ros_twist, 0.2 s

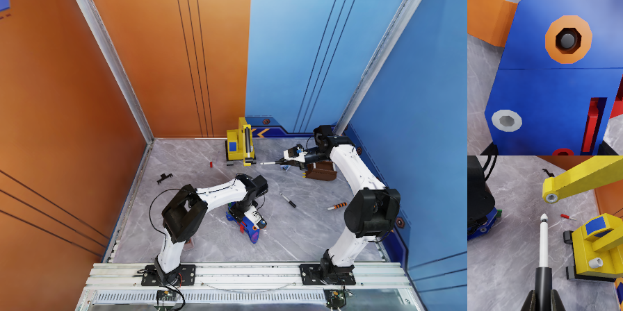R 372 -151 245, 16 84 -52, 91 8 40, 14. L 228 13 46, 1 0 -100, -70 71 0, 71. Camera -128 55 874, 65 0 -76, 0 -100 0

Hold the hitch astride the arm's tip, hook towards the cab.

right_twist: {linear: {x: 0.000, y: 0.000, z: 0.000}, angular: {x: 0.00, y: 0.00, z: 0.00}}
right_gripper: {position: 0.000}
left_twist: {linear: {x: -0.004, y: -0.004, z: 0.082}, angular: {x: -0.05, y: 0.00, z: -0.04}}
left_gripper: {position: 0.029}
